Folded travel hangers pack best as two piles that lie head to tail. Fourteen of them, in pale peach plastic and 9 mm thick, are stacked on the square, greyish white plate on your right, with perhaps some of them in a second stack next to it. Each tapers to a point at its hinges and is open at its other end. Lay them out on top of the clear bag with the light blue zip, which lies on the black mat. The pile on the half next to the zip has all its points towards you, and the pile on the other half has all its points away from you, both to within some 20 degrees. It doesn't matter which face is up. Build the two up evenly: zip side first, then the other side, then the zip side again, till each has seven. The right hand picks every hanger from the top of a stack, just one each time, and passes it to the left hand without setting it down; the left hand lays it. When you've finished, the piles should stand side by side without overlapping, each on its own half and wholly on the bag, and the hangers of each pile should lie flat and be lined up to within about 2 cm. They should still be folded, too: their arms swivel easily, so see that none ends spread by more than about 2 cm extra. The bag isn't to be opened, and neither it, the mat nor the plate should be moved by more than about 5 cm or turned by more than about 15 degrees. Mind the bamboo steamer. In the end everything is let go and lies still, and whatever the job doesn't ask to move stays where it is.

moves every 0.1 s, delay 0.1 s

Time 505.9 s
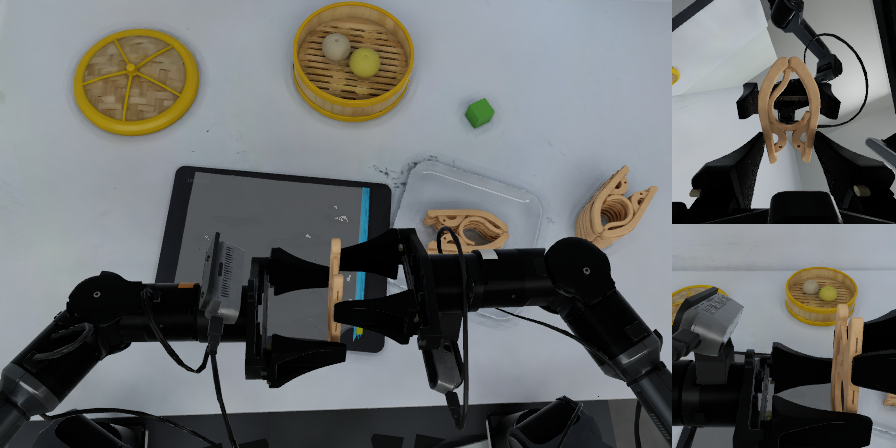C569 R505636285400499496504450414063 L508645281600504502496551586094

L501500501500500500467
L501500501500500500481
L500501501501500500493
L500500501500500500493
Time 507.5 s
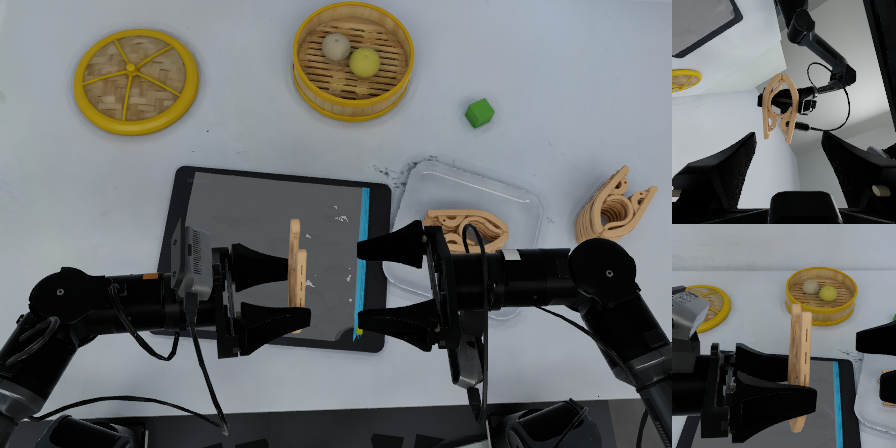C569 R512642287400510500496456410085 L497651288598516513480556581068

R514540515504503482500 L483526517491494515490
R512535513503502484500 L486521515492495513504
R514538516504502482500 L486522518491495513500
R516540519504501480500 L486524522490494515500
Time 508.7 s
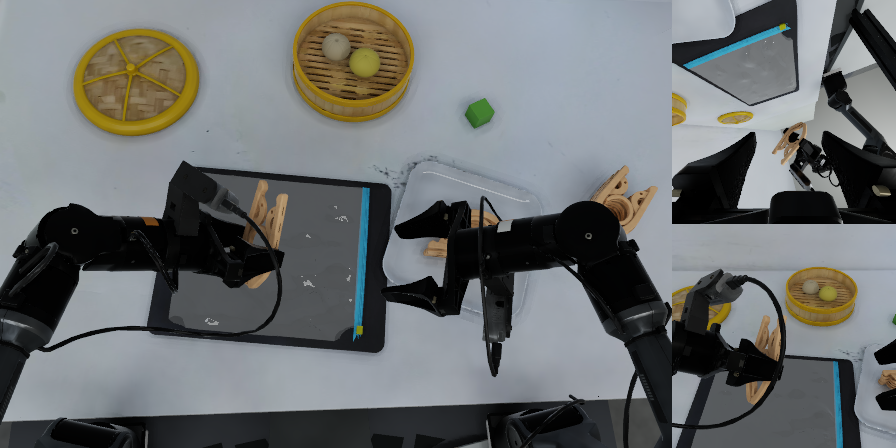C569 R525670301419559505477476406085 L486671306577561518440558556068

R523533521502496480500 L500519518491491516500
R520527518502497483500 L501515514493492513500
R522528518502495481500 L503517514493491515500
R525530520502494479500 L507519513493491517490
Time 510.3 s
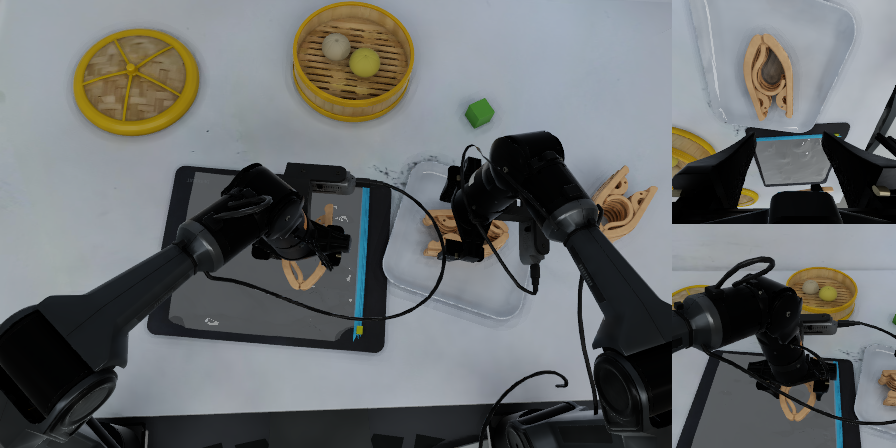C569 R550698323481598499491497400085 L499702312517599503402516512068

R515515512501496486500 L504523494497492511500
R512513510501496489500 L503518495499494509490
R510512509501497490500 L502515496500495508490
R508510508501497492500 L501512497500496507504
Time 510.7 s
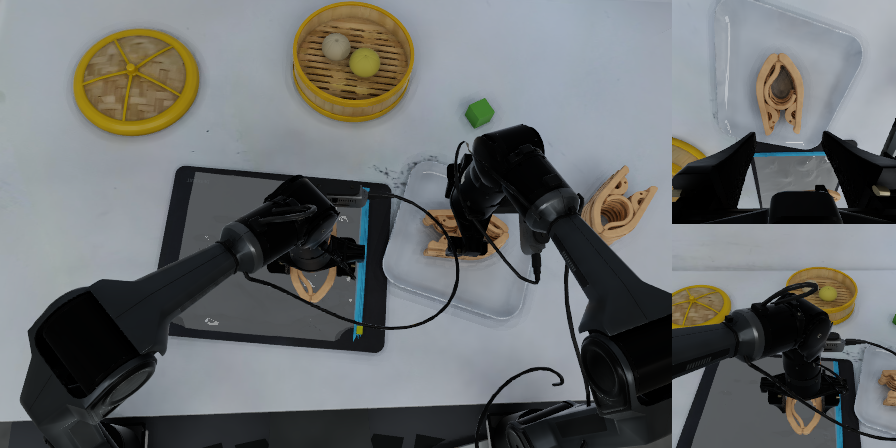C569 R553702325493600498495498400085 L502710310505600499400505504068

R507509508501497493500 L500509498500497505500
R506506507501498495500 L500504499501498503500
R504508506501498496500 L499504500501499502490
R504510505501499497500 L499504501
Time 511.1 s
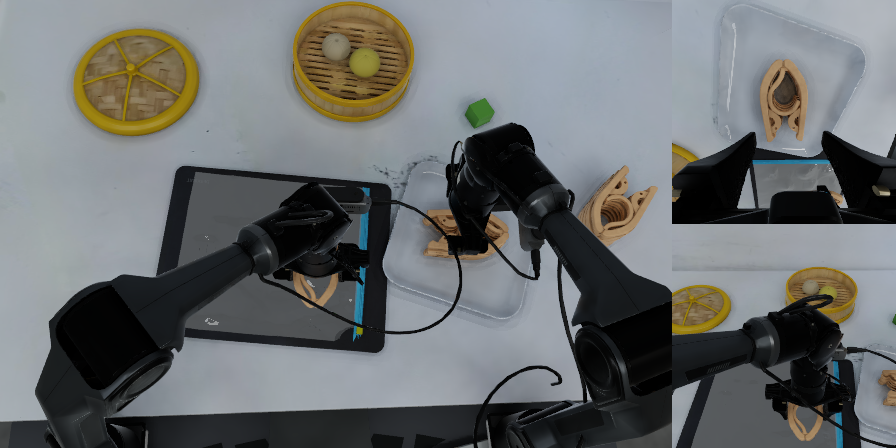C569 R554704326498600498496498400085 L502714309501600497400501501068

R503512504501499498500 L499506501502500501504
R503513504 L499507501
R503513504 L498507501
R504510504 L498505501502500501490
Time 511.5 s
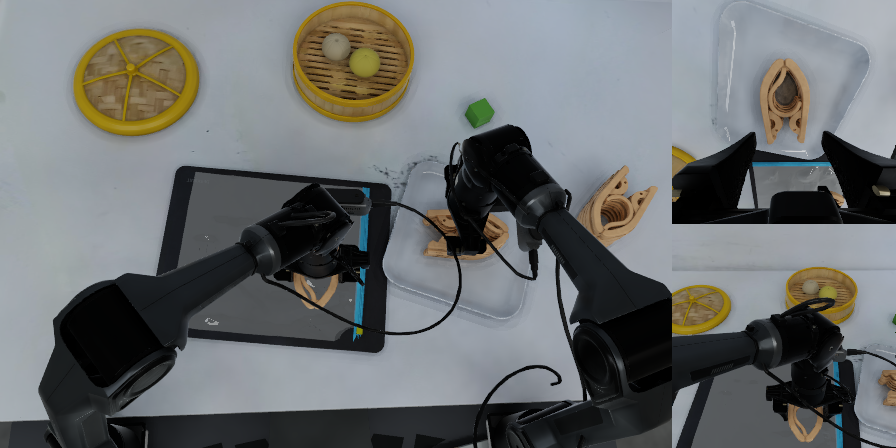C569 R554706327498600498496498400085 L503715309500600497400500501068

R504508503 L498503500
R504507503 L498502500502500501504
R504506503501499498500 L498501500
R504506503501499498500 L498501500
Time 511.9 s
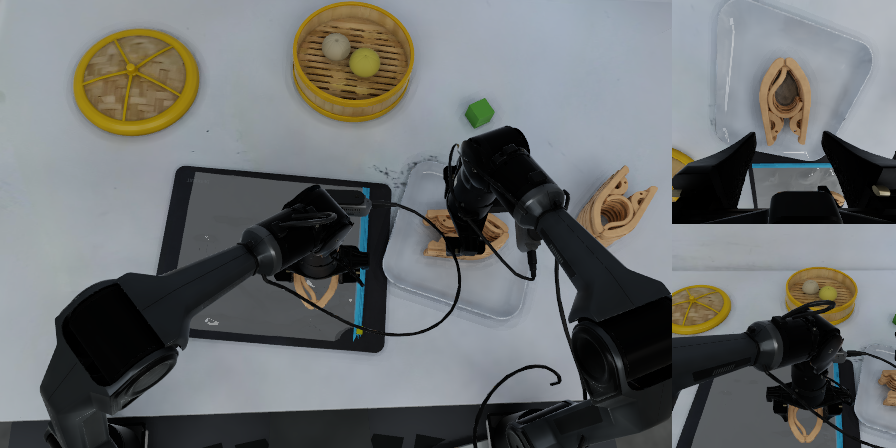C569 R554707327498600498497498400085 L503716309500600497400500501068

R503505502 L498501500501500501490
R502503501
R501501501 L499499500501500500504
hold
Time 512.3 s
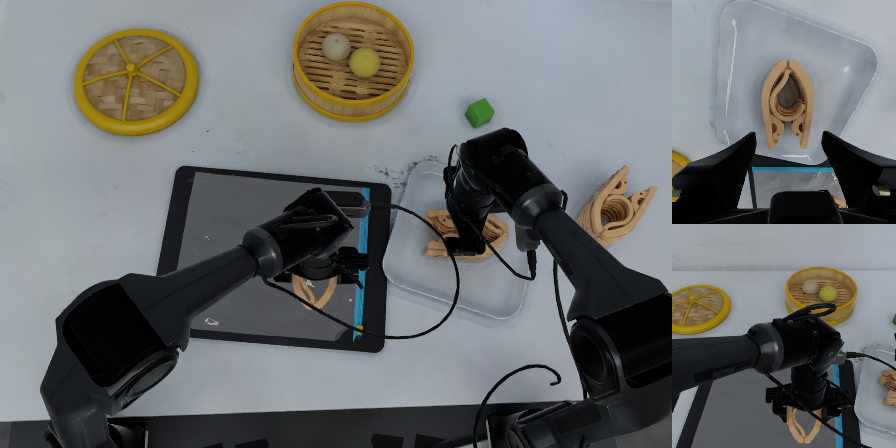C569 R555708327499600499497499400085 L502717309499600498400499501068

hold
L501498501500500499490
L501498501
L500498501500500499504
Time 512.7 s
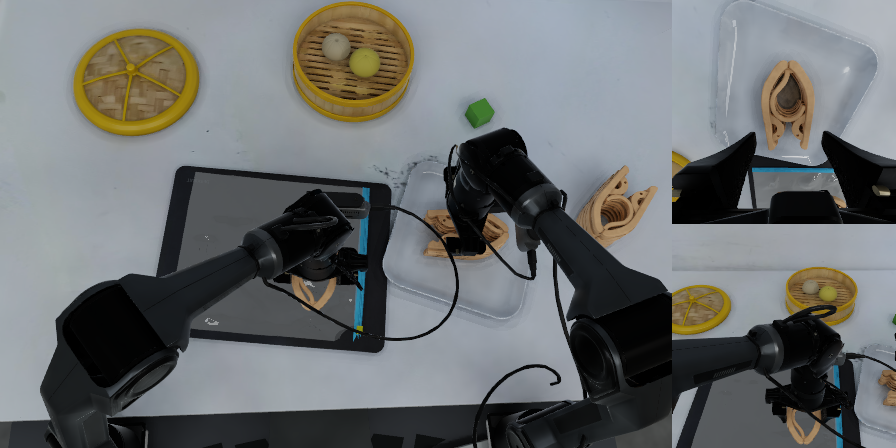C569 R555708328500600499497499400085 L502717309498600498400498501068

L500498501
hold
L500500501500500500490
hold
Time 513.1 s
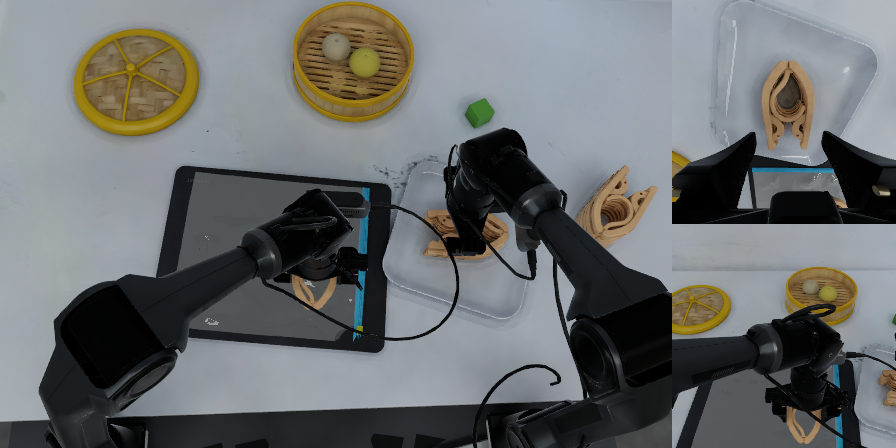C569 R555708328500600499497499400085 L502716309499600499400499501068

L500500501500500500504
L500502501
L500505500
L500506500500500500490
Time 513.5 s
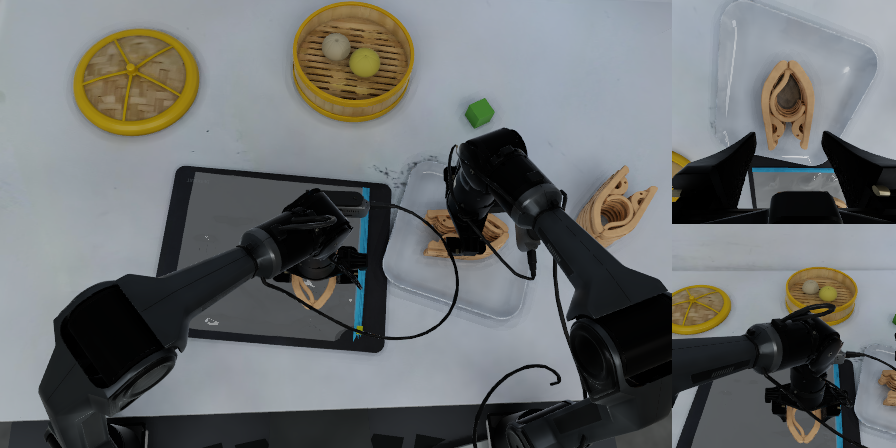C569 R555708328500600499497499400085 L502716309499600499400499501068

L500508499
L499510499499500501504
L499511499
L498512499
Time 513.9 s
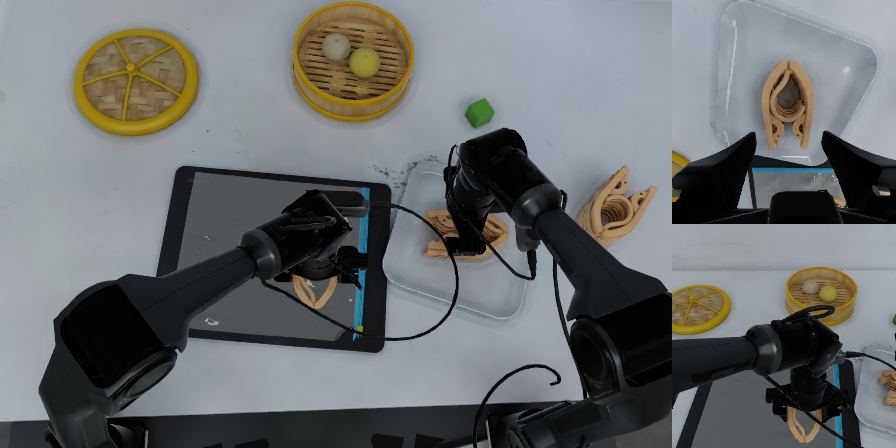C569 R555708328500600499497499400085 L502717310500600500400500501068

L498513498499500502490
L498513498
L499513498499500501504
L499513498
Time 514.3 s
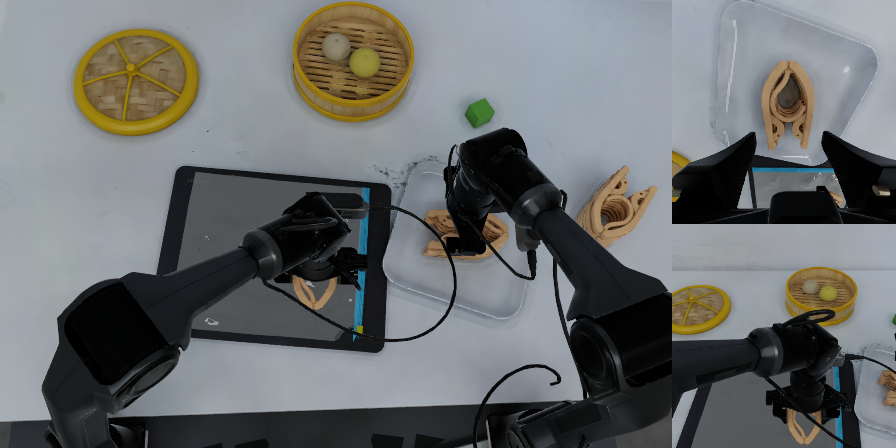C569 R555708328500600499497499400085 L502719310500600500400500501068

L499513498
L498513498499500502490
L498513498
L498513498499500502504
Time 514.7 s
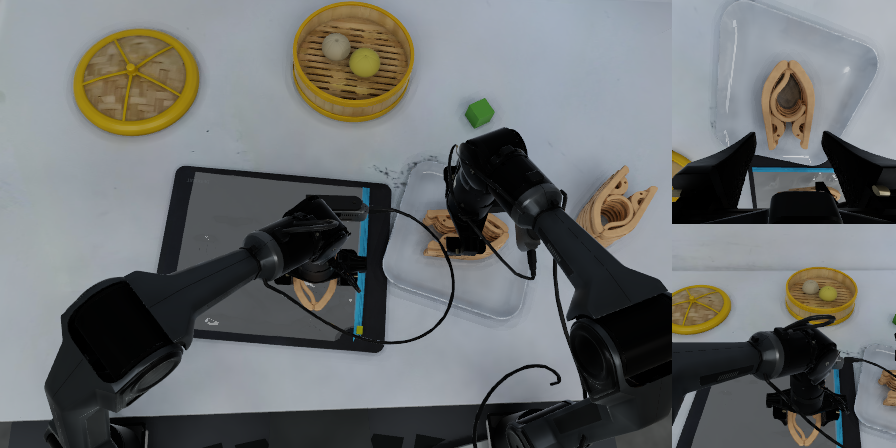C569 R555708328500600499497499400085 L502722310500600500400500501068

L498513498
L498513498
L500500500500500500490
hold
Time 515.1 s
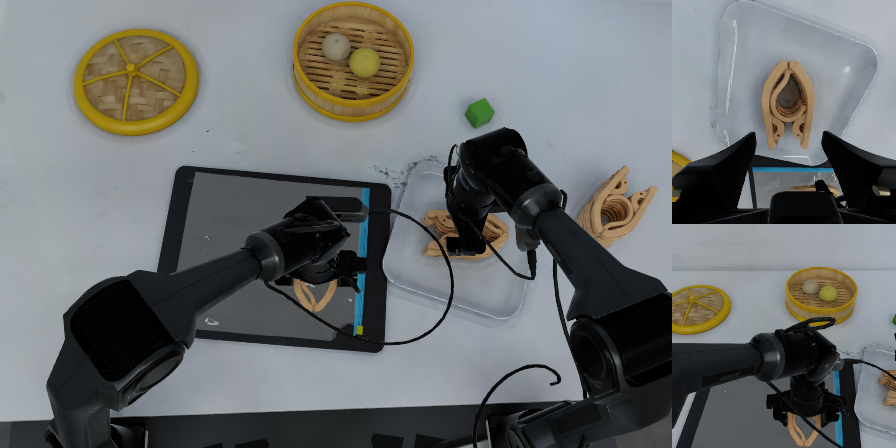C569 R555708328500600499497499400085 L502722310500600500400500501068

L500501500500500500504
hold
R501506500
R501512500 L500502500500500500490
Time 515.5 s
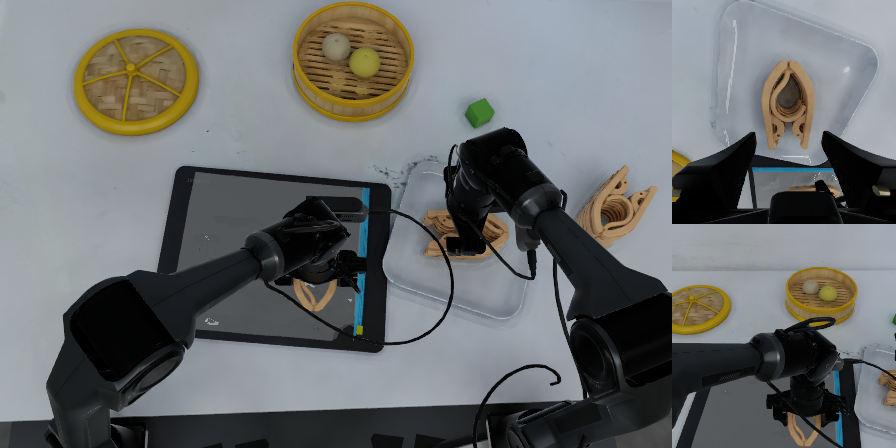C569 R555708328500600499497499400085 L502722310500600500400500501068

R501515500
R501516499 L500502500500500500504
R502512498
R502509498
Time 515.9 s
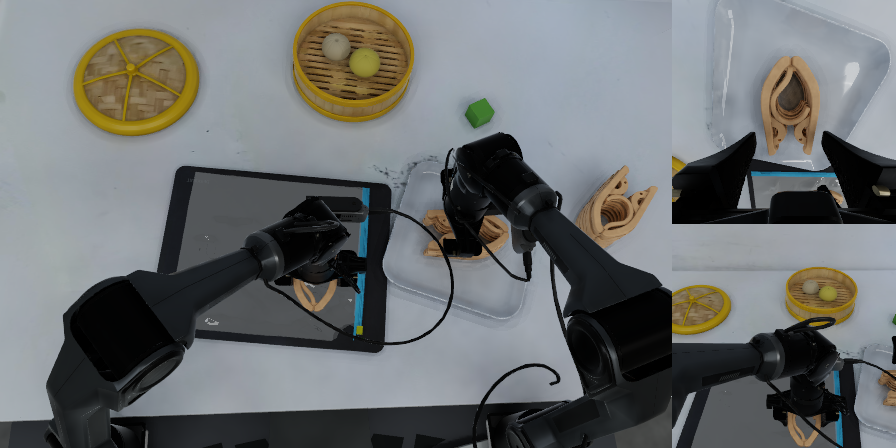C569 R555712328499600499498499400085 L502722310500600500400501501068

R502506498 L500501500500500500490
R502505498
R502505498 L499501499500500500504
R502504498
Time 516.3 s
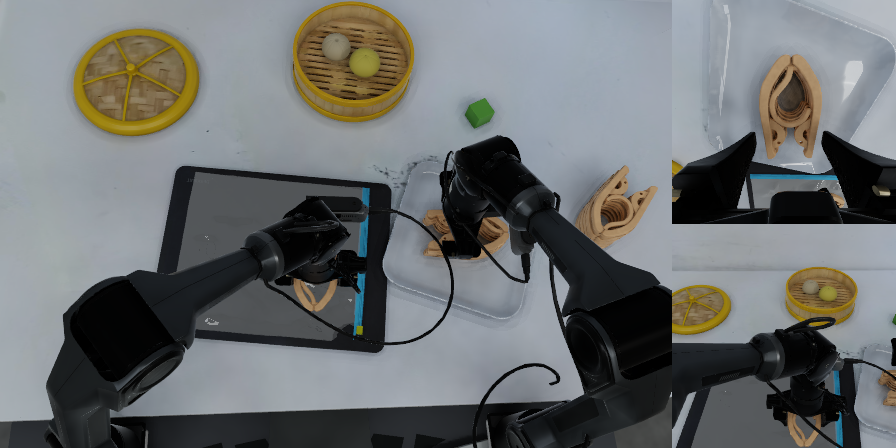C569 R555713328499600499498499400085 L502722310501600500400501501068

R502504498
R502503498 L500501500499500501490
R502503498500500499472 L500501500499500501532
R502502499500500499472 L499501500500500501532
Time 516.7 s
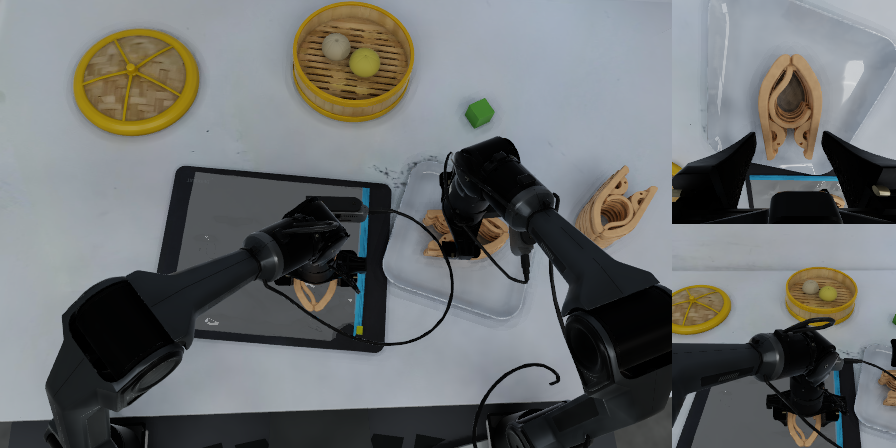C569 R555713328499600499498499400079 L502722310501600500400501501073

R501501499500500499484 L499501500500500501521
R501501499500500500495
R501501499500500500495
R500500499500500500495
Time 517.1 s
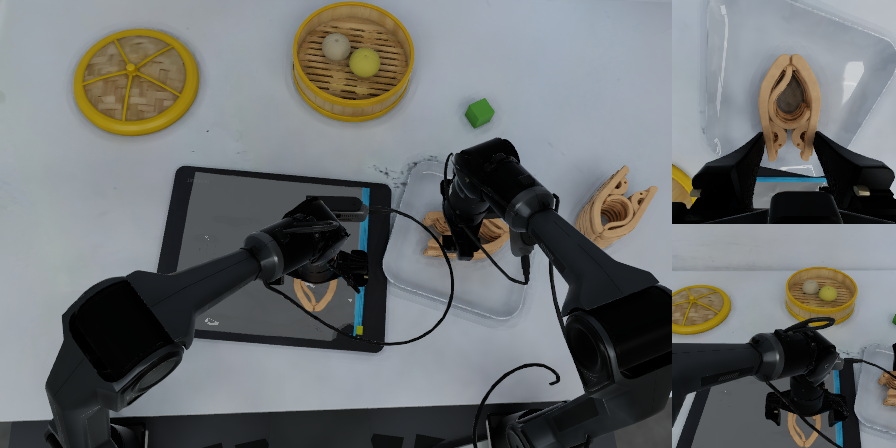C569 R555714328500600499497499400063 L503722310501600500400501501099

R501500499500500500505
R498494496501499502500 L499493500497500499500
R496488493503498504500 L499486500496499496500
R492475486505497509500 L501474498493498492500
R486464483508496514500 L505463494490496487500
R483456474510495520500 L512452488488494482500
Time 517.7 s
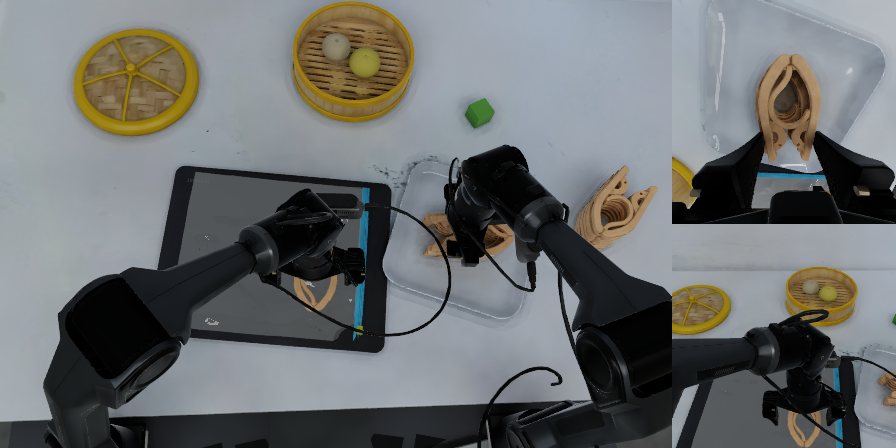C569 R555710324496600502499502400063 L501720309504600494400504499099

R483452467512495522500 L517448483487493479500
R484452460512494523500 L520448478487492478500
R485452456513494524500 L521448475487491478500
R485455454513493524500 L518449474488490478500
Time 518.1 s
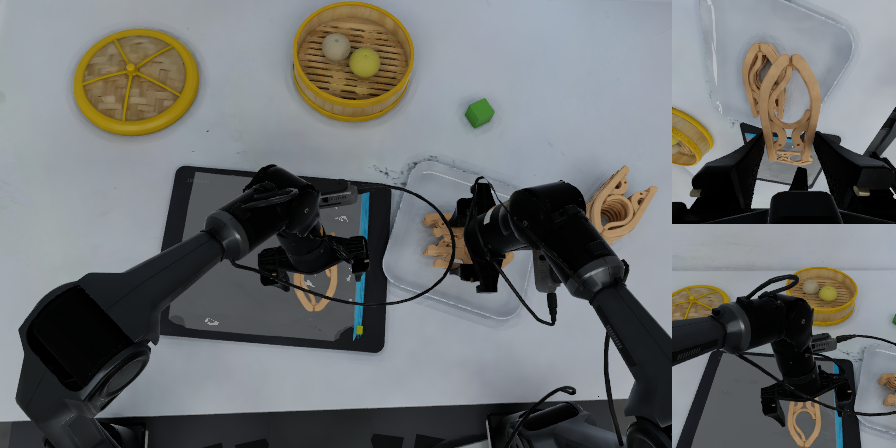C569 R552696313474596513502514401063 L506707305524595482403522488099

R483458453512492524500 L513451472489489478500
R478462457512491524500 L504454471490488478500
R474464461512491524500 L499456472490488478500
R469467470512491523500 L493457475492487477500
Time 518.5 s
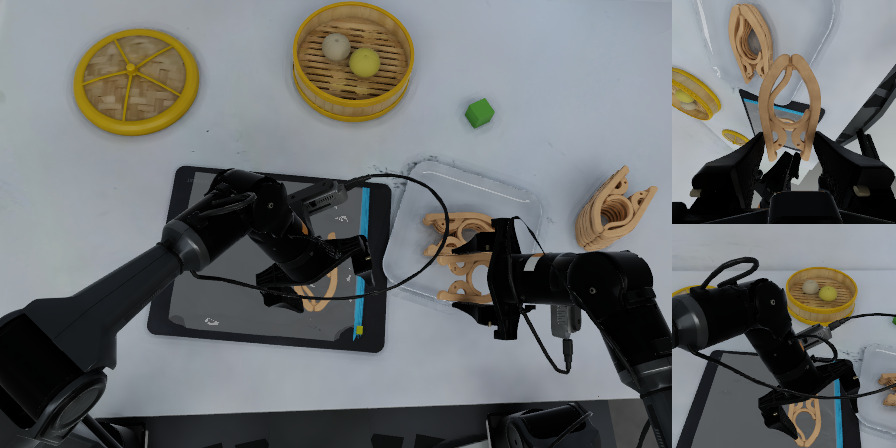C569 R548684299450583524502528404063 L509693296547585475413540472099

R467468476512491522500 L489457478493487478500
R474476485509493516500 L491466485496490483500
R475476489510493516500 L489466486497491484500
R473475492511493517500 L485464483497490483500
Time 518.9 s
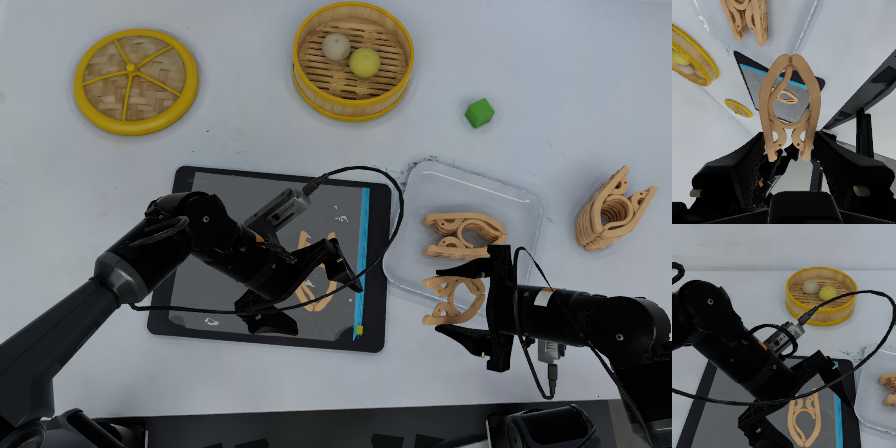C569 R540677291433569526502537407063 L505683289566572477427553457099

R475476495510494516500 L486467484497491485500
R475473496511494518500 L485465483497491483500
R474470496512493519500 L484462481496490482500
R478473496511493516500 L488468483497492484500
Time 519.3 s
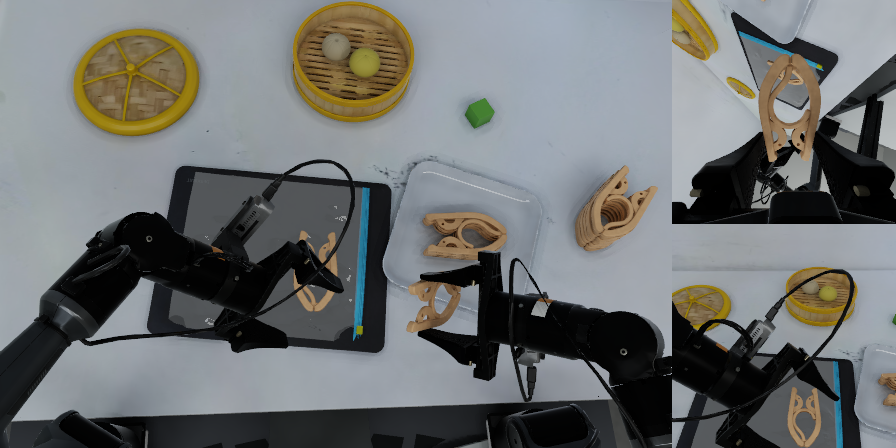C569 R533672289421555527501545411063 L500673285578560483442562447099

R477469496511492517500 L491465484497492482500
R475464495512491520500 L492463485497491480500
R471457494513488522500 L495457488497490477500
R469453494513487523500 L498454492497490475500
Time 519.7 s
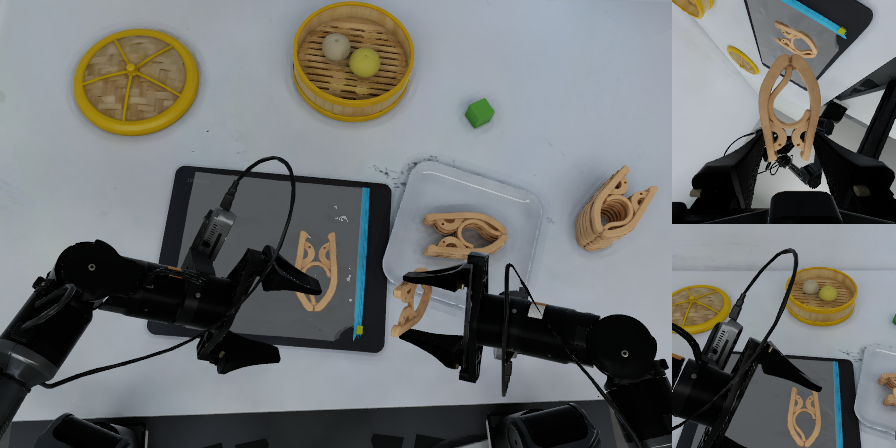C569 R526665287410538524500554416063 L496664282589544491460568439099

R467450494513486521500 L503453499496491475500
R467448493512486520500 L506453504495492474500
R469446492512486518500 L508456508495493476500
R471446490511487517500 L509459511495493477500
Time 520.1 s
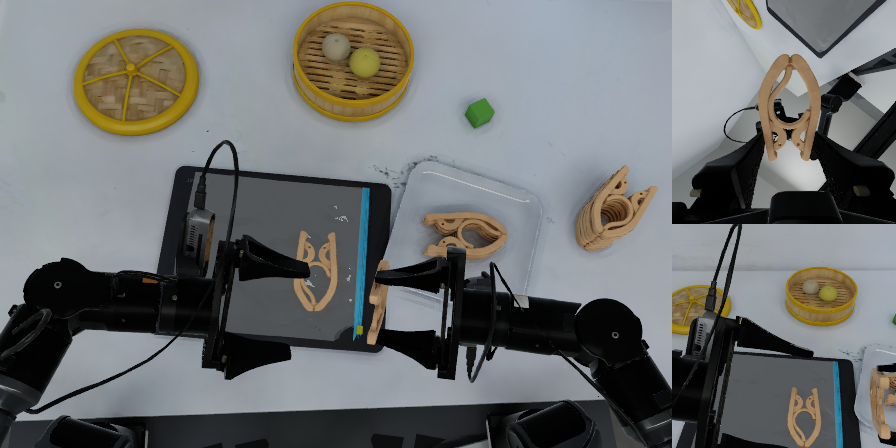C569 R516653284402517511502562422063 L497651282598520500485571431099

R479455491509490513500 L509472509497495484500
R486465494507493510500 L508484506499497491500
R492474496505495508500 L507493504500499496500
R494478497504496507500 L505496503
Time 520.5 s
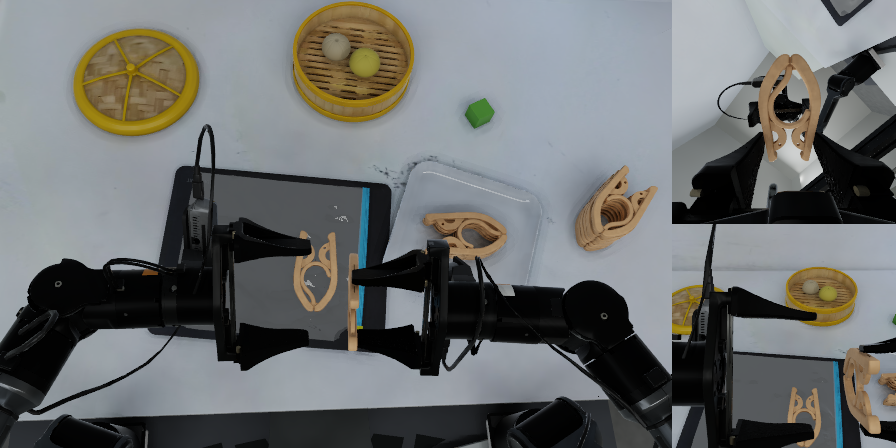C569 R510643281400506501503568427063 L500643285600505504499570429099

R495478495504496506500 L505495502
R495478494504496506500 L505494502
R495478493504496506500 L505493501
R495480494503496506500 L504492502
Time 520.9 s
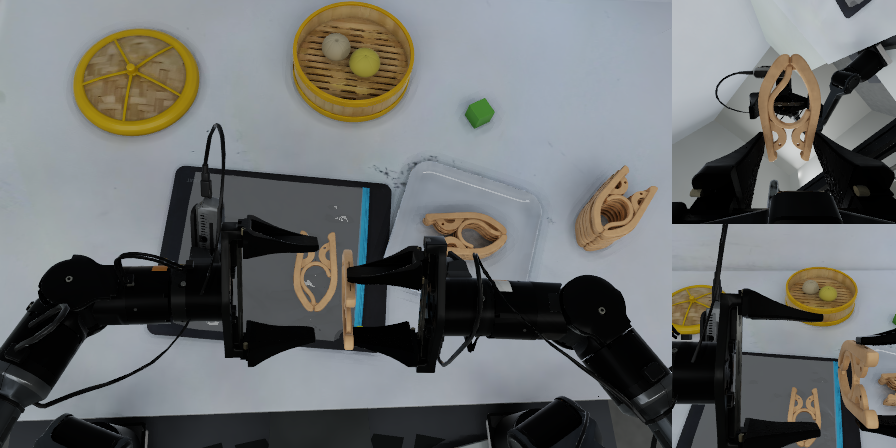C569 R509640281400503499503569428063 L501645286600506504499569428099

R497483496502497505500 L502491501501499497500
R498485498502498504500 L501491500501499497500
R499486497502498504500 L501491500501499497500
R499486497502498504500 L501491499
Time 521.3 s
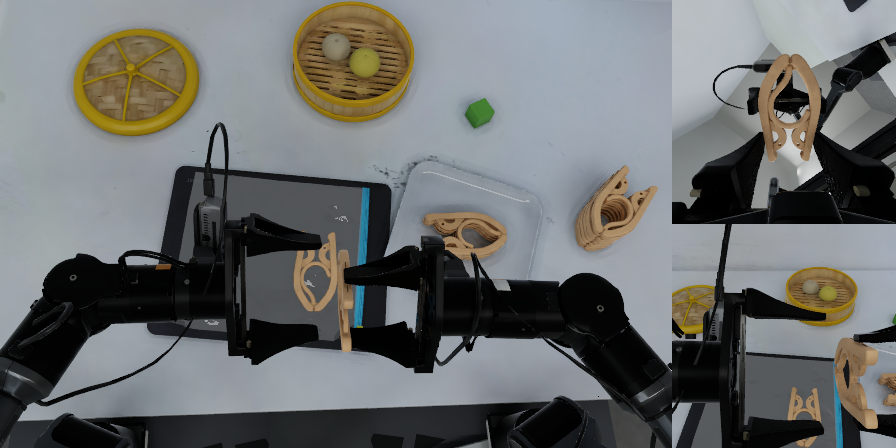C569 R508639280400502498503570429063 L502645287600506505500569427099

R499487497502498504500 L500492499
R499489497502498503500 L500494499
R499493497 L499496499
R499496497 L499497499
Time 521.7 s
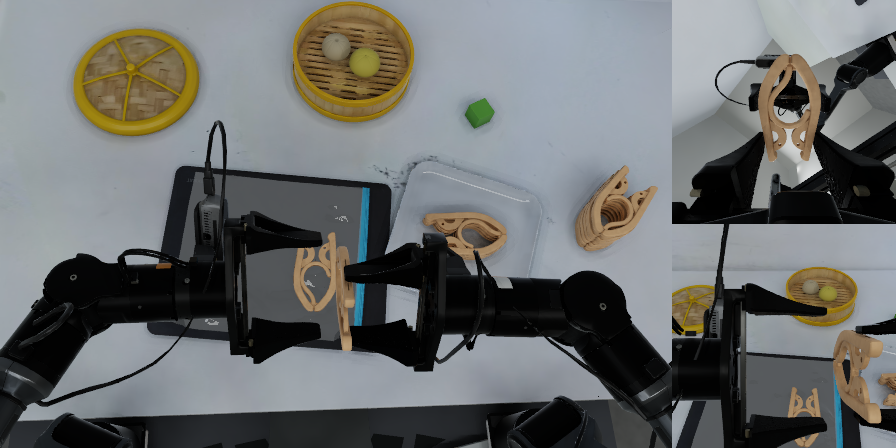C569 R508636280400499497502571430063 L502644287600504505501569427099

L499498499
hold
hold
hold
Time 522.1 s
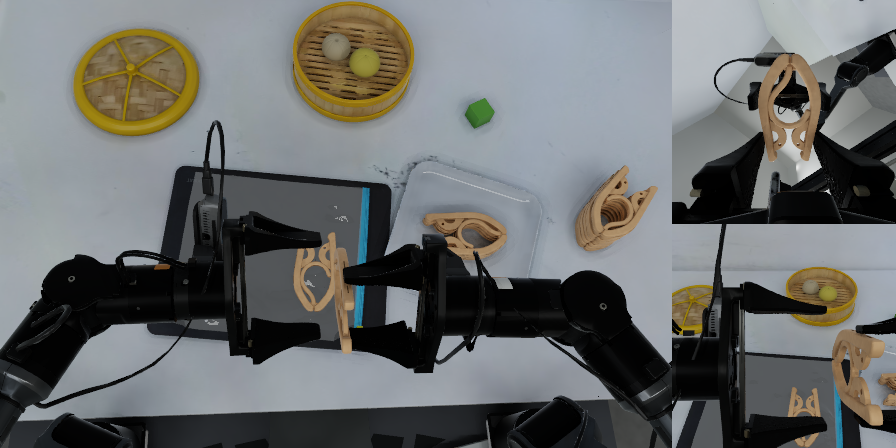C569 R507635279400499496502571430063 L502643287600503505502569428099

hold
L508500500500501501495
L517500501500501501495
L520501502
L519503505
L514504505
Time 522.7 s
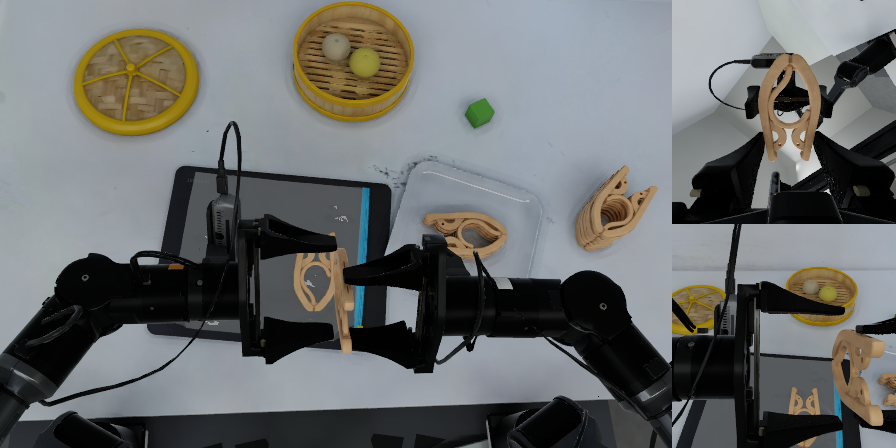C569 R507635279400499496502571430063 L506642286600503504500571429095

L510504504499500502500
L507504503
L505504503
L504506502498500502467
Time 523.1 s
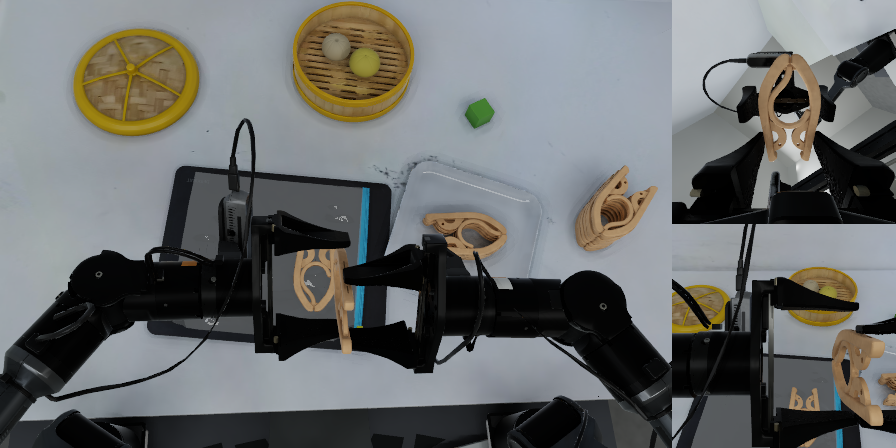C569 R507635279400499496502571430063 L509641287600503504501571429095

L503506502498500502467
L503506502498500502481
R500502500 L502505503498500501494
R500502500 L502505503498500501494
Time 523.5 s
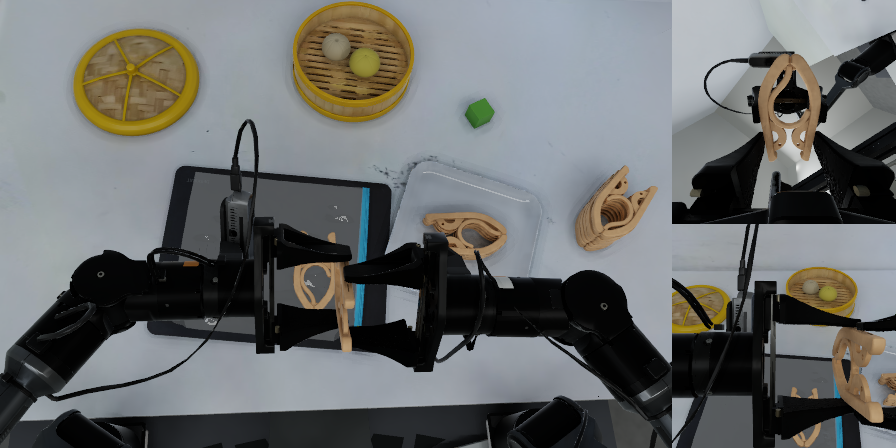C569 R507635280400498497501572430063 L509641286600504504500571430068

L502505503498500501494
R500502499499500500524 L502504502498500501504
R501502499499500500524 L502504502
R505502500499500500514 L497503502
R508502501 L492501499
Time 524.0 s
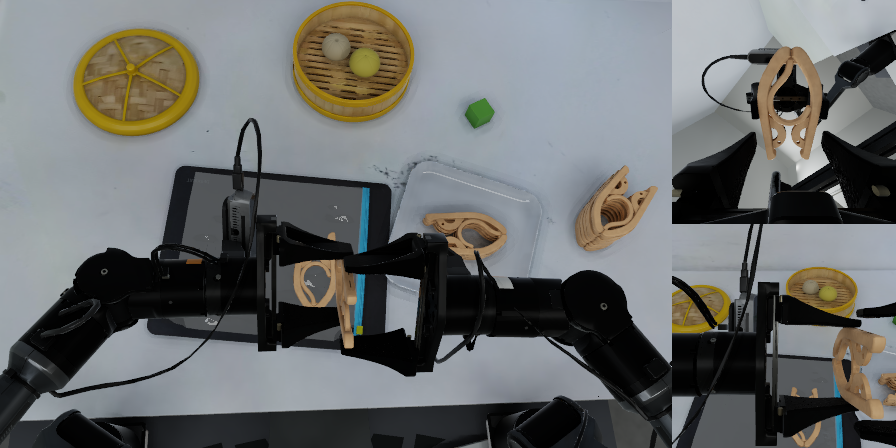C569 R508635280400498496501571430085 L510643287600505504500570428068

R517509507498503496500 L486505500502502504500
R523517513496506492500 L482509499504503508500
R525527516495507487500 L481516496506505511500
R524534517494508484500 L481519494507507513500
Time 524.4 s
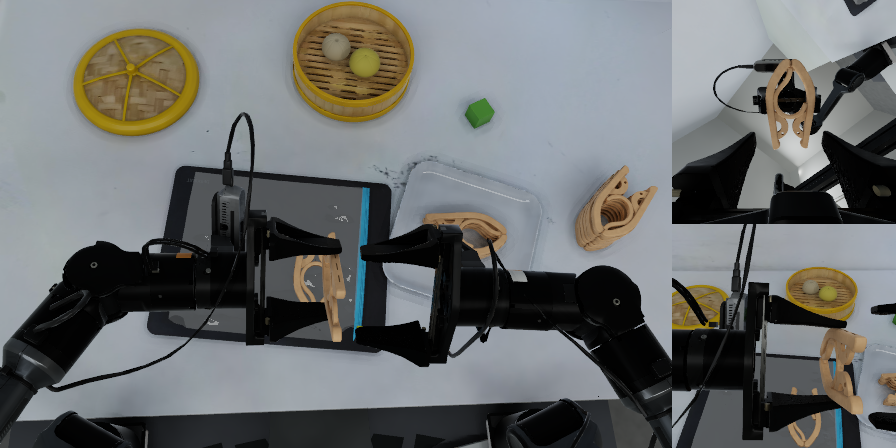C569 R512638284400503501501569428085 L506645289599510504496570429068

R518530514495506486500 L485517494507506512500
R517532516494506486500 L487519494507507513500
R516534519494507485500 L487524495507507514500
R516533519494507485500 L487525496507507514500
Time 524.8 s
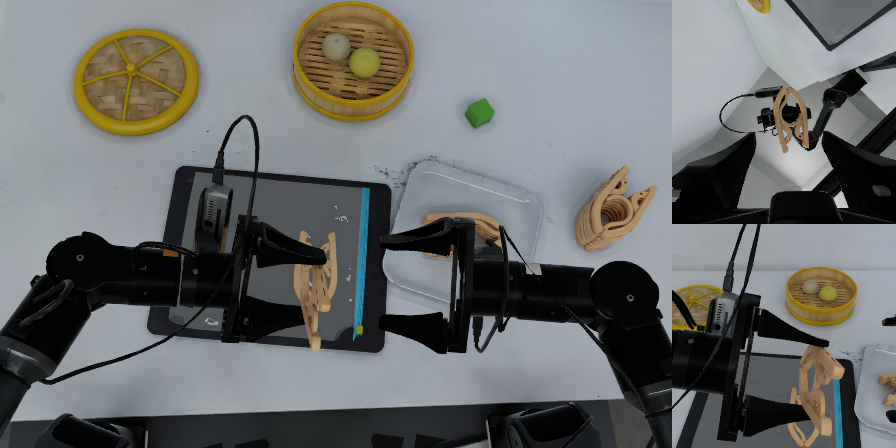C569 R518647289402518508506565424085 L501651288597524499481573434068

R517535522493507484500 L487529499507507515500
R519535524492507483500 L487531500508508516500
R518530522493506485500 L488528501507507514500
R520530522493507484500 L487530502508508516500
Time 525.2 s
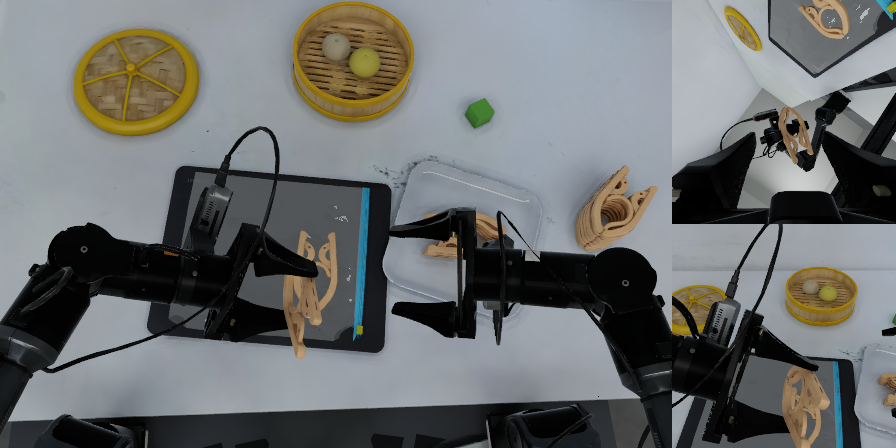C569 R523658296407535512511558419085 L498660288592540494465573441068

R522530523492507482500 L485532504508508517500
R519525520493506485500 L487527504507507514500
R522525522492508483500 L486529506507508515500
R524528524492509481500 L484532509507509518500
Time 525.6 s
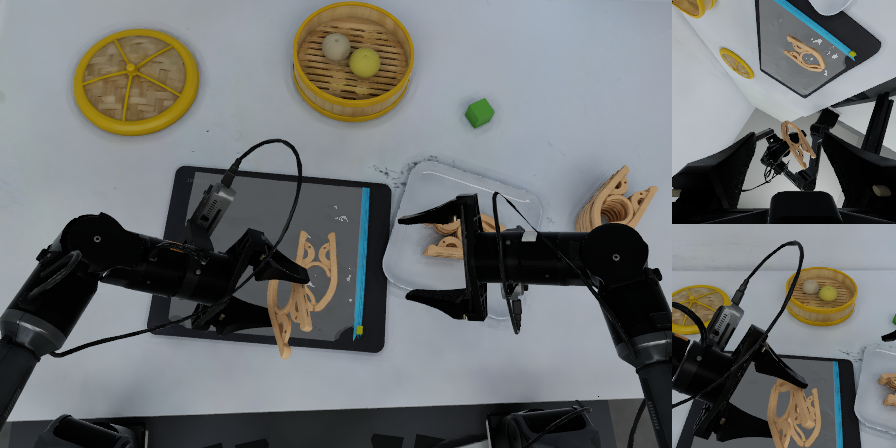C569 R529667302415551513516548414085 L494670290583555492449569449068

R520520520494508485500 L488525507506507514500
R521522521494509484500 L487526509506508515500
R522524523493509482500 L485529512507509517500
R525528527492511479500 L482534518509511520500
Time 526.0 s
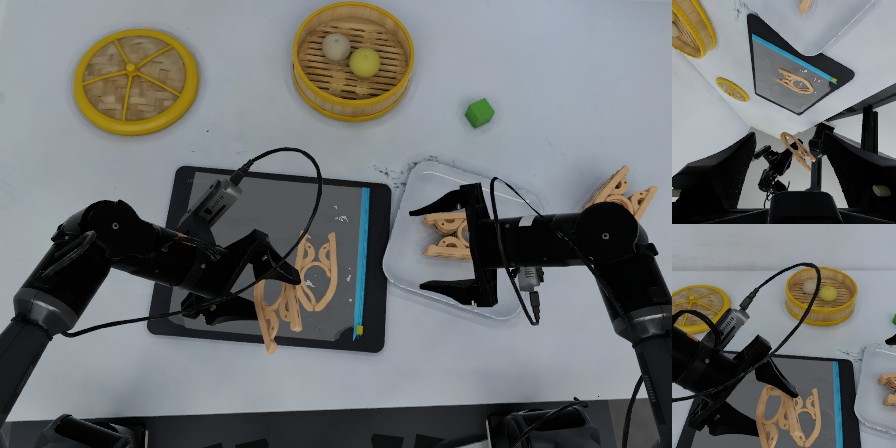C569 R535674307426566512518537409085 L490678293572569489434561457068

R526530528492511478500 L480537521509511521500
R526530527492512477500 L480536524510511521500
R526529526493511477500 L480536525510511521500
R519520520496509484500 L485524518508509515500
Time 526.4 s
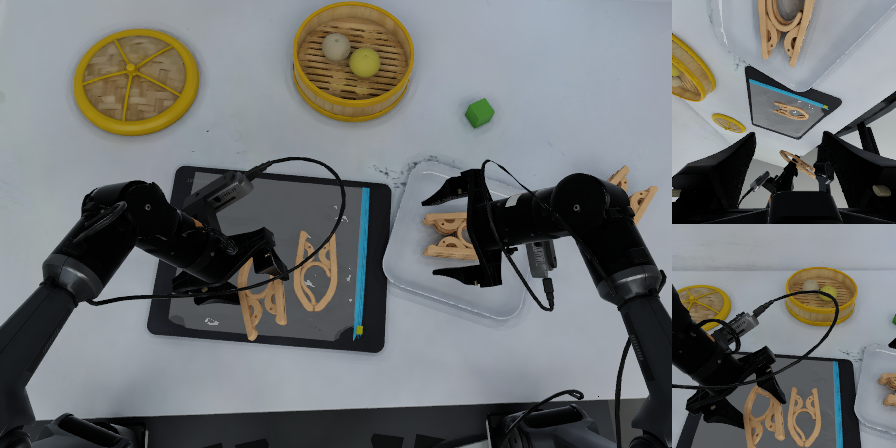C569 R541684315445583510516522404085 L484690299552584487417547470068

R519519519496508484500 L484524519507509515500
R519521520496509483500 L483526522508509517500
R516518517497507485500 L486521518507508514500
R517520517496508484500 L484523520508508515500
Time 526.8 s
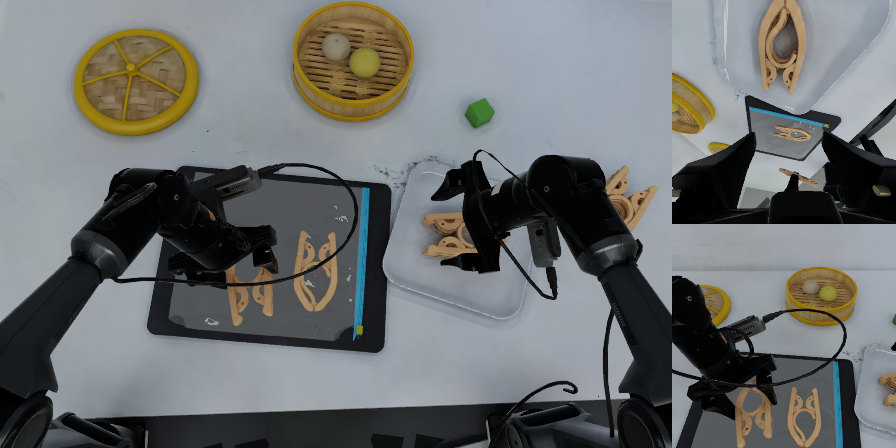C569 R546691319461592507512512401085 L479699305535593488408533481068

R518522518496508482500 L482524523508509517500
R515517515497507485500 L485519519507507513500
R515518514497507485500 L484519519507507514500
R514518513497507485500 L485518518507506513500
